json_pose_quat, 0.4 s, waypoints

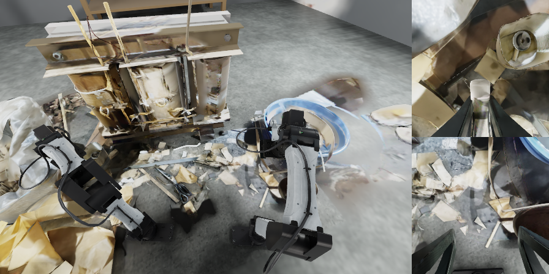R 258 -267 267, 42 0 -91, -2 -100 -1, 69. L 225 577 185, 17 41 -89, 90 -43 -2, 17. Camera -126 -25 829, 63 3 -78, 4 -100 -1
{"right": {"position": [0.258, -0.267, 0.267], "rotation": [0.000, -0.976, 0.011, -0.215], "gripper": 0.069}, "left": {"position": [0.225, 0.577, 0.185], "rotation": [0.131, -0.824, -0.518, -0.188], "gripper": 0.017}}

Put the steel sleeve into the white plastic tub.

{"right": {"position": [0.207, -0.274, 0.162], "rotation": [-0.029, -0.975, 0.164, -0.145], "gripper": 0.038}, "left": {"position": [0.356, 0.620, 0.189], "rotation": [0.083, -0.925, -0.294, -0.225], "gripper": 0.000}}
